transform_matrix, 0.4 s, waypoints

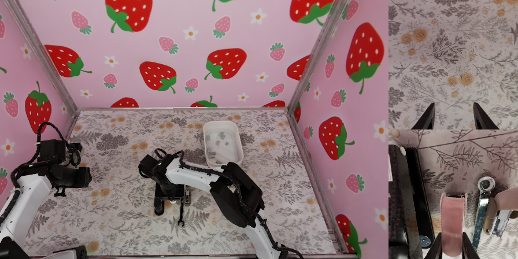R 243 27 44, 7 0 -100, -1 -100 0, 24. L 272 344 141, 41 0 -91, 0 -100 0, 49. Camera -121 -59 885, 64 0 -77, -1 -100 0
right matrix: 0.997 -0.014 0.071 0.243 -0.014 -1.000 0.001 0.027 0.071 -0.002 -0.997 0.044; gripper: 0.024
left matrix: 0.913 0.005 0.407 0.272 0.005 -1.000 0.000 0.344 0.407 0.002 -0.913 0.141; gripper: 0.049

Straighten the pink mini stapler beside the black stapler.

right matrix: 0.997 -0.001 0.073 0.244 0.000 -1.000 -0.005 0.026 0.073 0.004 -0.997 0.040; gripper: 0.013
left matrix: 0.913 0.003 0.407 0.272 0.004 -1.000 -0.001 0.344 0.407 0.002 -0.913 0.141; gripper: 0.050
